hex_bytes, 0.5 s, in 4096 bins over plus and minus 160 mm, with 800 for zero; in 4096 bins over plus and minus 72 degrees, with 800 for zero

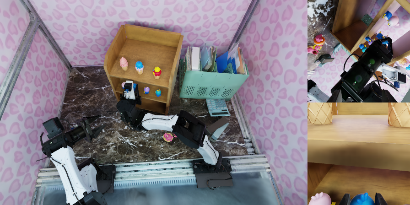R -110 730 489, 12 2 99, 99 -2 -12, 29. L -253 724 290, 68 35 65, -28 -69 67, 47. Camera 972, -1 88 47, 100 1 0

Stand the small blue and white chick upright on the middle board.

69C85487A7DB7EE7FCFFF8008008008008008007C4
